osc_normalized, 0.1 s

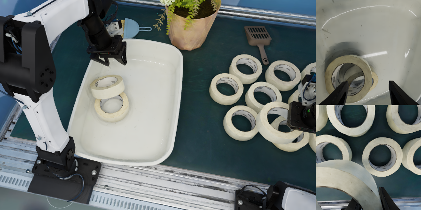R 218 -329 142, 23 -3 -97, -2 -100 3, 24. L 341 231 128, -3 -28 -96, -3 -96 28, 63. Camera -117 -1 746, 47 9 -88, 19 -98 0

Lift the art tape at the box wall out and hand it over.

[-0.019, -0.075, -0.016, 0.006, -0.004, -0.047, 1.00, -0.002, 0.000, 0.000, 0.000, 0.000, 0.000, -0.34]
